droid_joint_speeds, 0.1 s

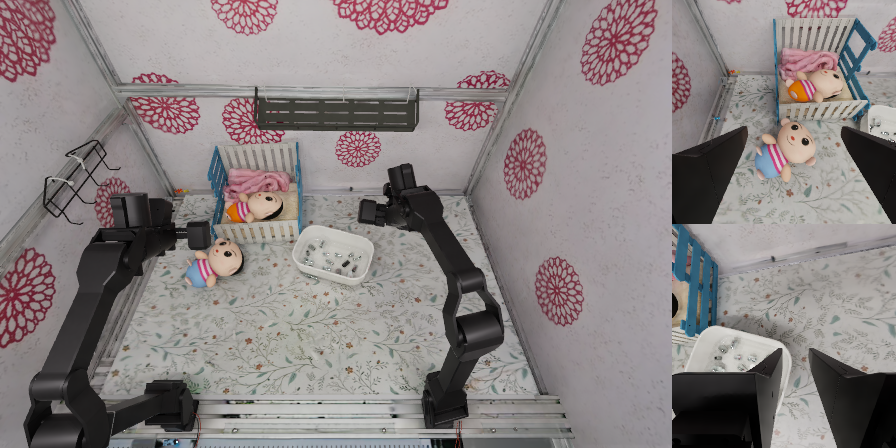R joints 12 99 94 -50 -1 19, 438 -209 207, 55 13 -82, -5 -98 -19, 24. L joints 0 69 75 -45 1 0, 348 303 287, 77 -1 -63, -1 -100 1, 86. Camera -126 -65 881, 63 0 -77, -1 -100 0

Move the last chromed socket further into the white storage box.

[-0.38, -0.87, -0.59, 0.18, -0.04, -0.56, 0.70, 0.00, 0.00, 0.00, 0.00, 0.00, 0.00, 0.00]
